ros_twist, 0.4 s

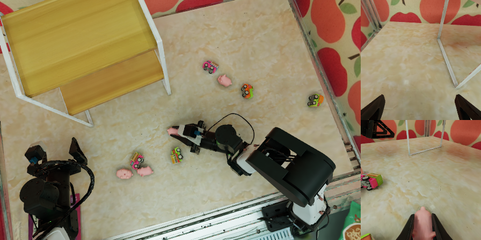R 335 -15 26, 51 82 -26, 85 -53 0, 25. L 380 335 76, 91 5 -42, 5 -100 1, 94. Camera 235 -2 769, 18 -5 -98, -27 -96 0

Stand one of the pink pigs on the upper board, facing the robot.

right_twist: {linear: {x: 0.020, y: -0.015, z: 0.045}, angular: {x: -0.12, y: 0.19, z: -0.19}}
right_gripper: {position: 0.020}
left_twist: {linear: {x: 0.000, y: 0.000, z: 0.000}, angular: {x: 0.00, y: 0.00, z: 0.00}}
left_gripper: {position: 0.094}
